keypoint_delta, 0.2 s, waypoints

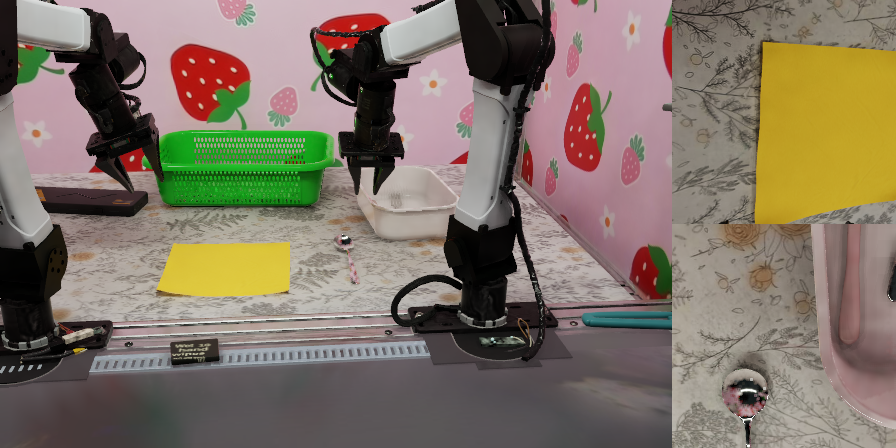R 52 402 1180, -6 96 27, 100 4 9, 29. L -302 367 1110, 31 94 15, 94 -33 9, 49. Camera 514, 0 37 93, 100 0 0

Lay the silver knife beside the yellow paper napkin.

R511495527489499486487503494 L500500500496502499504499500
